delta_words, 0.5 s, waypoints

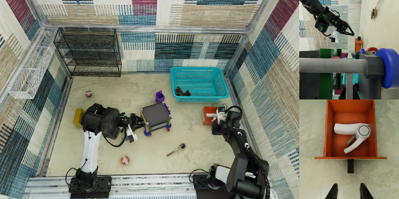R 391 916 455, 2 82 57, 100 -1 -2, 30. L -7 904 468, 100 0 -5, 0 100 -1, 6. Camera 982, 1 82 57, 100 -1 0

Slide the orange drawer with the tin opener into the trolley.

R right 1 up 5 away 6 tipaway 1 open 1 L right 0 close 6
